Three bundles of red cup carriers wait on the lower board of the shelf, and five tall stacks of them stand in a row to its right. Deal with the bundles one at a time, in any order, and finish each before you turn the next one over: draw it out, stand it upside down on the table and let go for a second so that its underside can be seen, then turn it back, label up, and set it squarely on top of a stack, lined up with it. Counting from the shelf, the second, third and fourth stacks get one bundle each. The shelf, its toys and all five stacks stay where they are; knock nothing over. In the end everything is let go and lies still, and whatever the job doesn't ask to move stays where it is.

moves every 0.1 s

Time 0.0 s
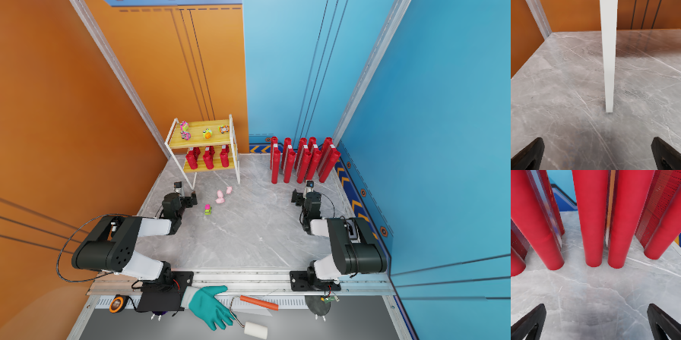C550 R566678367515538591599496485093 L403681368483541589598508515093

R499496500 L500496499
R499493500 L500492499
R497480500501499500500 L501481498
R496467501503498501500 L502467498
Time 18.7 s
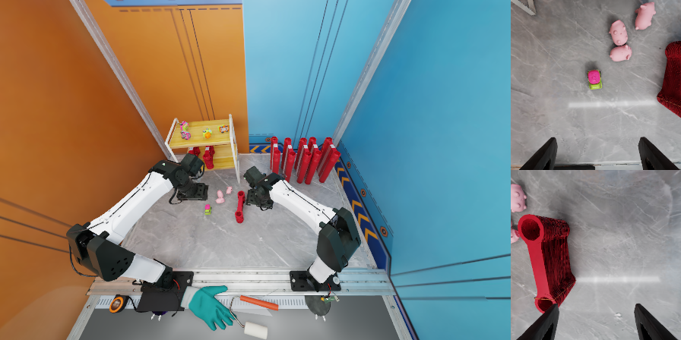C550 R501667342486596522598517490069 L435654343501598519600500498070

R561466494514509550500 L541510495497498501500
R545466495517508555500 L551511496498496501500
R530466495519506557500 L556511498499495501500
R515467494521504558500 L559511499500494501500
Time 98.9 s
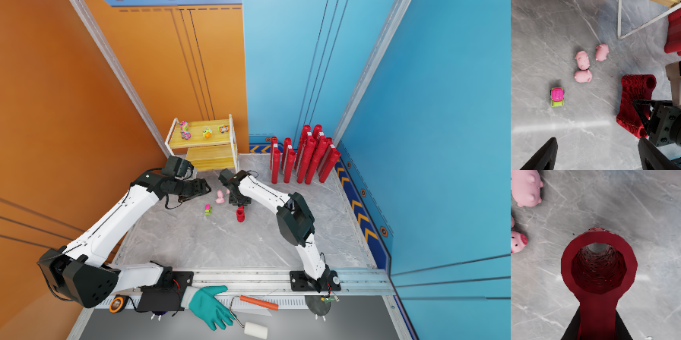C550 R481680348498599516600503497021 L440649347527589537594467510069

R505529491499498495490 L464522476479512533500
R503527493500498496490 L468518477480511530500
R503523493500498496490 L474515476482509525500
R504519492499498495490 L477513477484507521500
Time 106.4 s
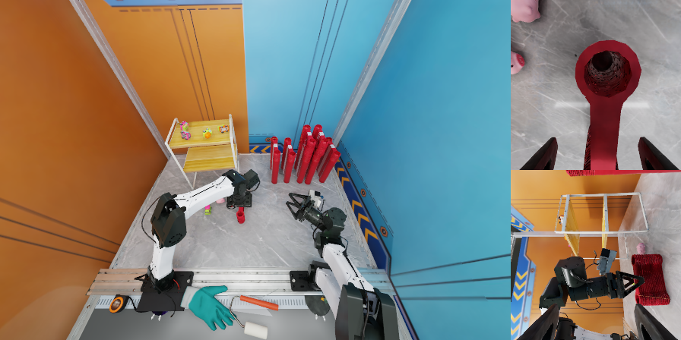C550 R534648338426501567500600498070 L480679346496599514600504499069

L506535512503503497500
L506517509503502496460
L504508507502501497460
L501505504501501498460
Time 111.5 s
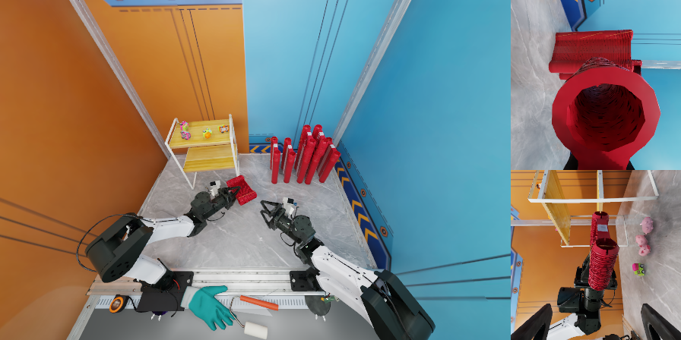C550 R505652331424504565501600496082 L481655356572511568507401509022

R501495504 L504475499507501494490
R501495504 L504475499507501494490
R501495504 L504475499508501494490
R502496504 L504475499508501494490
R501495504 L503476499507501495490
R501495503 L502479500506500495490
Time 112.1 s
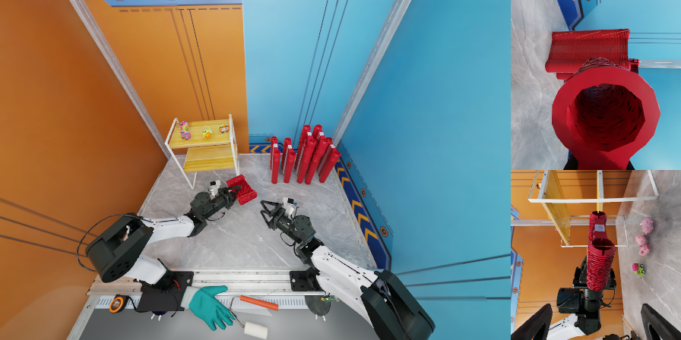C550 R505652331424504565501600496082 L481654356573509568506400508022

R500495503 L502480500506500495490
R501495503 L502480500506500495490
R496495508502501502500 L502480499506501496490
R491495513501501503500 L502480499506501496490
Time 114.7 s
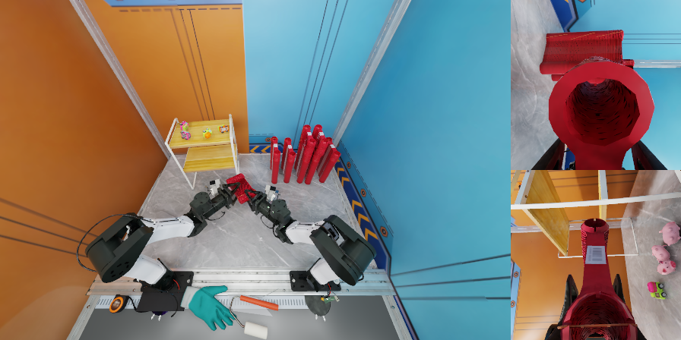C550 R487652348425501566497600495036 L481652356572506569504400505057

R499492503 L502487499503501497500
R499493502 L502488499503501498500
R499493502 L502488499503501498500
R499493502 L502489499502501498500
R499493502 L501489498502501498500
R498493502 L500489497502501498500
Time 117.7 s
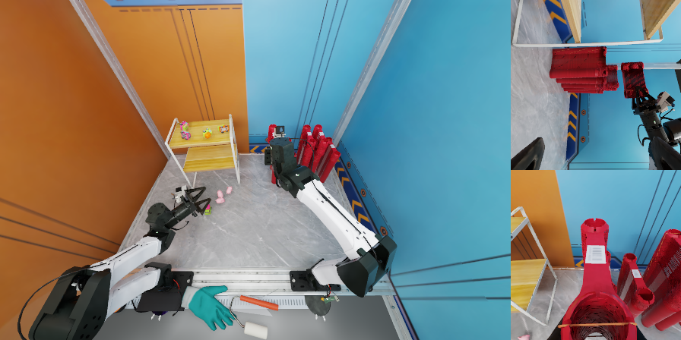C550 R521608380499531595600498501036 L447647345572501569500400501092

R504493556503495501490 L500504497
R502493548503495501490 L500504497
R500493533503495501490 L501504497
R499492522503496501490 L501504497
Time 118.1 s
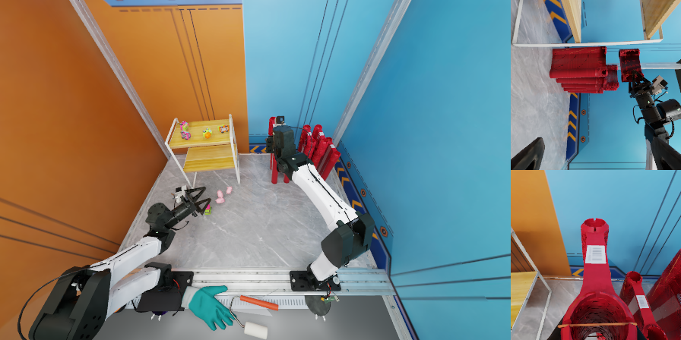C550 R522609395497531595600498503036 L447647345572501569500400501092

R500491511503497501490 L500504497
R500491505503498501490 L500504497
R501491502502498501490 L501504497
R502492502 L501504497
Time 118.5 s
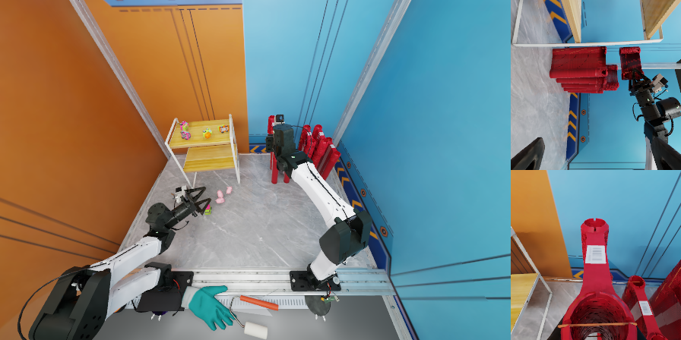C550 R522608397496530595600498505036 L447647345572501569500400501092

R502493502 L500504497
R503495502 L500504497
R503496502 L501504497
R503496502 L501504497
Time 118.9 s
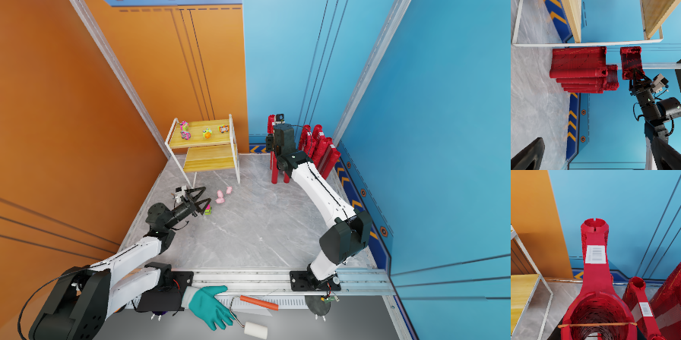C550 R522608397495530595600499505036 L447647345572501569500400501092

R503496502 L500504497
R502495502 L500504497
R501496501 L501504497
R499498500 L500504497
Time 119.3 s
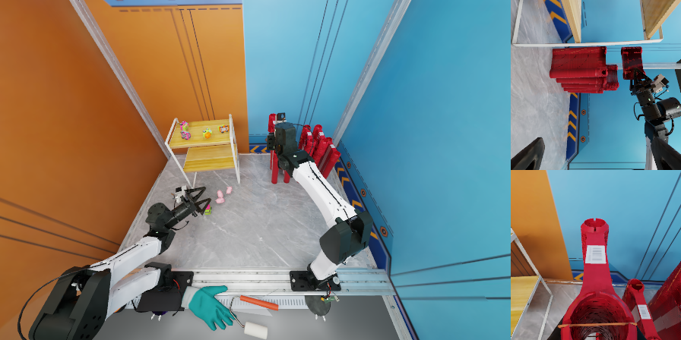C550 R522607397495529596600499506036 L447647345572501569500400501092

L501504497
L501504497
L500504497
L500504497
L500504497
L500504497
L501504497
L501504497
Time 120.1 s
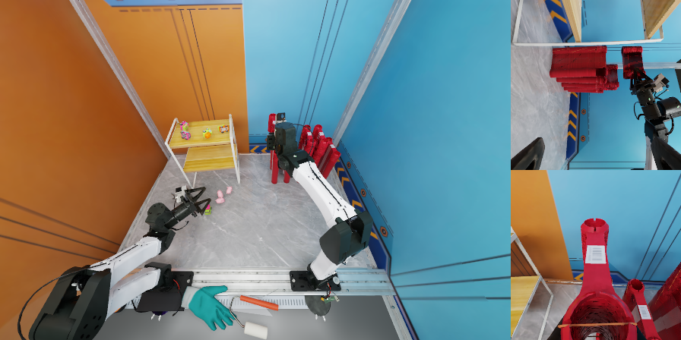C550 R522606397495529596600499506036 L447647345573501569500400501092

L501503498
L500503498
L500503498
L500503498
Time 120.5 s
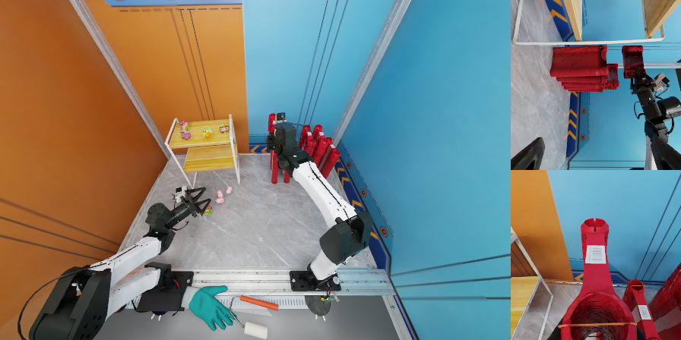C550 R522606397495529596600499506036 L447648344573501568500400501092

L500503499
L500502499
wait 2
R504501500
R508501500
R521501501 L500502499
R533501501500502500490
R543500500
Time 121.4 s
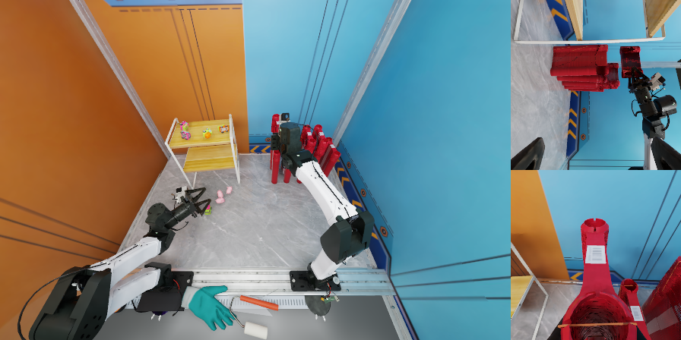C550 R529609400496530595600499505036 L447648344573501568500400502092

R545495496
R542489493503500501490
R538488492505499501490
R527495492505499501490
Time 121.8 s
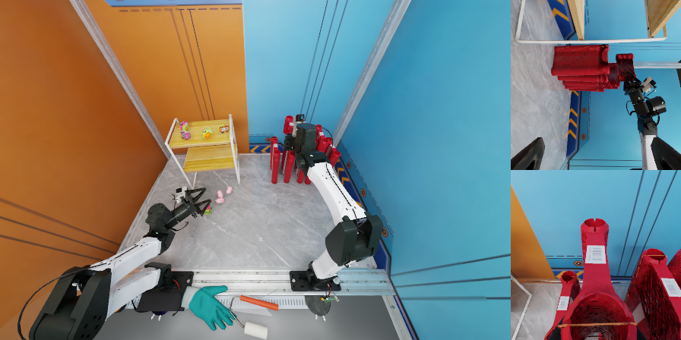C550 R543611400499531595600499501036 L447648344573502568500400502092

R517504493504498501490
R507510493503498501490
R502512494503498501490
R501509494504499501490
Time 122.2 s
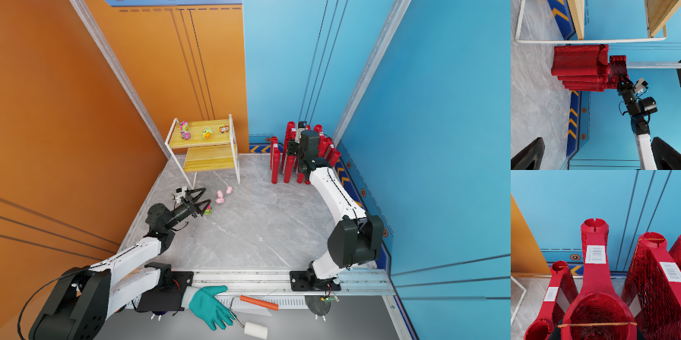C550 R546619400498532595600499503036 L447648344573502568500400502092

R502505494505499501490
R502499494506500501490
R503497493505500500490
R503500493504500500490
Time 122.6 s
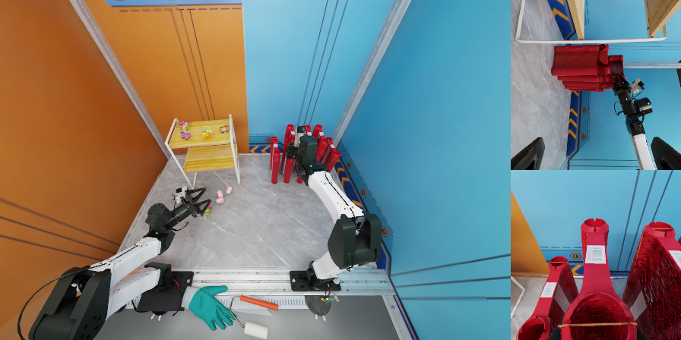C550 R546623400497529596600500503036 L447648344573502568500400502092

R503503493
R503507493
R503510494
R503511494
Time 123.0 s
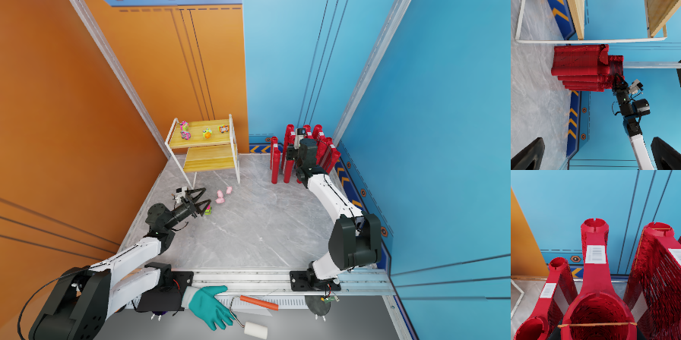C550 R546624400497525597600500503036 L447648344573502568500400502092

R503513494
R503513494496501500490
R503513493495501500490
R503513493495501500522
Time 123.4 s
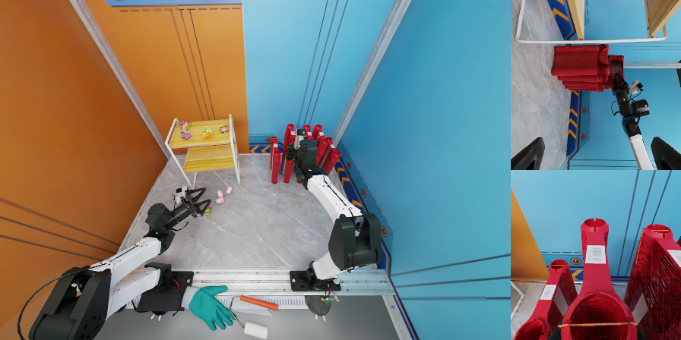C550 R546623400497523597600500503037 L447648344573502568500400502092

R503513493495500500522
R503513493495500499520
R503511494495500500500
R503510494495501500500
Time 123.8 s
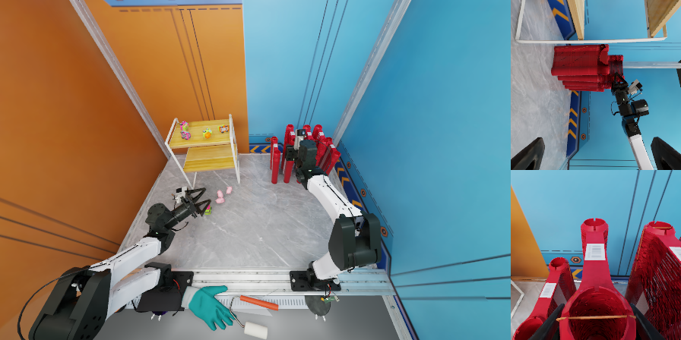C550 R546624400496524597600500504057 L447648344573502568500400502092

R503510494496501500500
R503510494496501500500
R503510494496501499500
R504509488496501499500
R504509481496501500500
R505506464496501500500
R506499451497501500500
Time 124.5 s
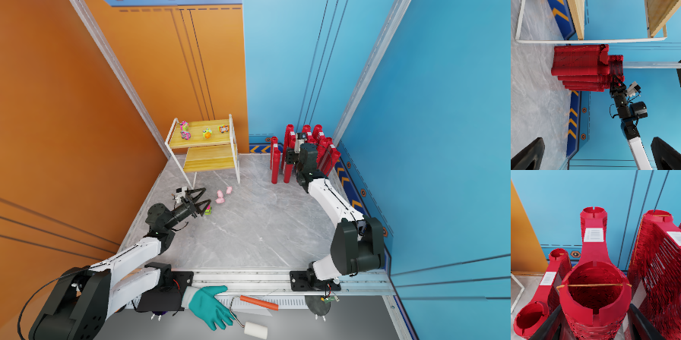C550 R546626395496526597600500504057 L447648344573502568500400502092

R506494440
R506495436
R500498442496501500500
R494501450494501499500
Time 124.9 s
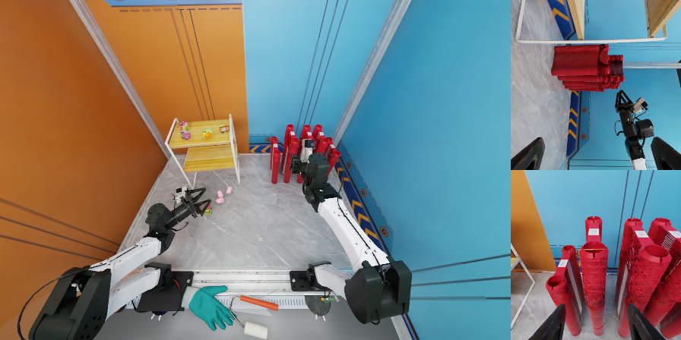C550 R547618376496520598600500505057 L447648344573502568500400502092

R490502467492502499536
R489505480491503499536
R493508490490504499519
R496503494492504500500
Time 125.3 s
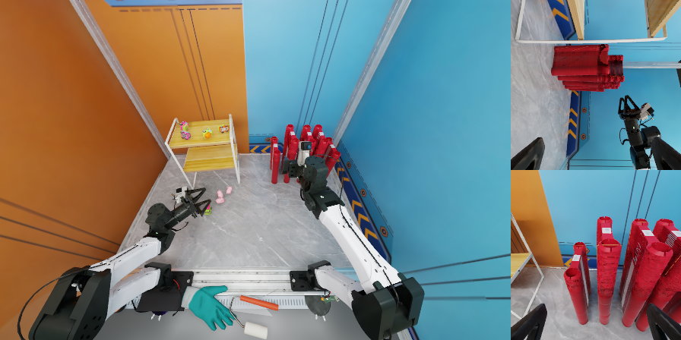C550 R542615370495523597600499506092 L447648344573502568500400502092

R501503496494504500500
R502508497494503500500
R502512498494503500500
R502511498494502500500
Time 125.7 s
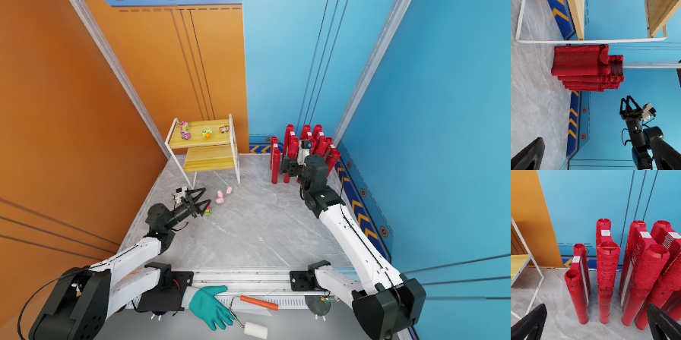C550 R542614370496523597600499504092 L447648344573502568500400502092

R502510498495502500500
R501509498495502500500
R501509498495502500500
R501509498495502500500
R501509498495502500500
R501509498495502500500
R501508498495502500500
R501507498496501500500
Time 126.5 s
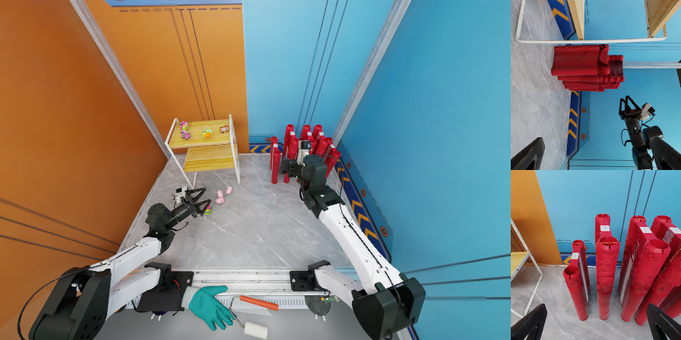C550 R542616370497526597600500503092 L447648344573502568500400502092

R501504499
R501502499
hold
hold
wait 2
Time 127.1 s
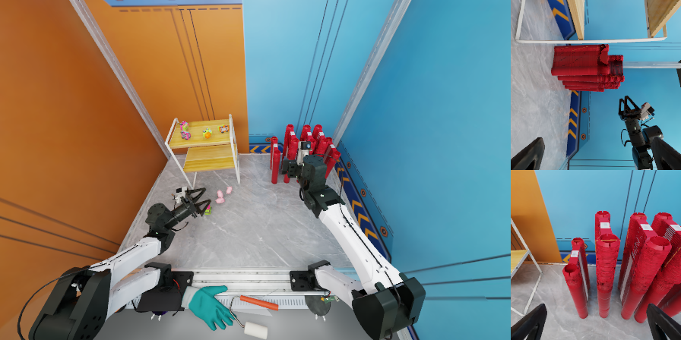C550 R542616370497527596600500503092 L447648344573502568500400502092

hold
hold
hold
hold
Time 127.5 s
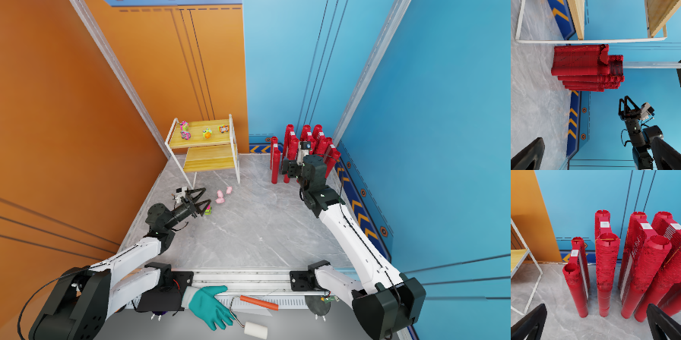C550 R542616370497528596600500503092 L447648344573502568500400502092

hold
hold
hold
hold
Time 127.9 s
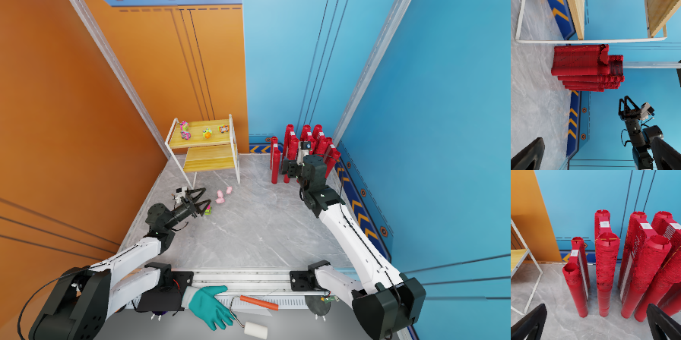C550 R542617369497528596600500503092 L447648344573502568500400502092

done
